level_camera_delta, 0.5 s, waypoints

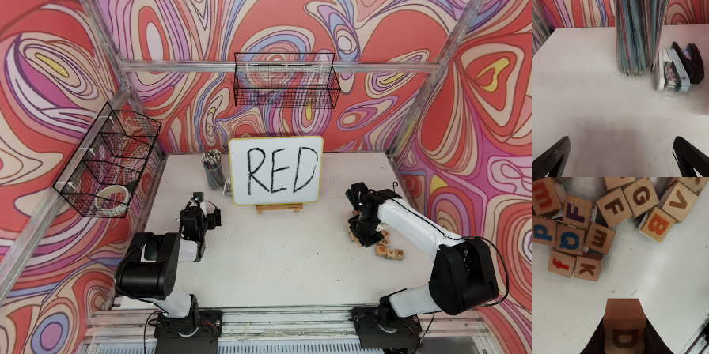R 329 789 369, 14 99 2, 38 -3 -93, 29. L -243 819 509, -8 46 88, 100 5 7, 94. Camera 882, 0 77 64, 100 0 0

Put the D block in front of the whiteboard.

R398489507503423524486 L500500500
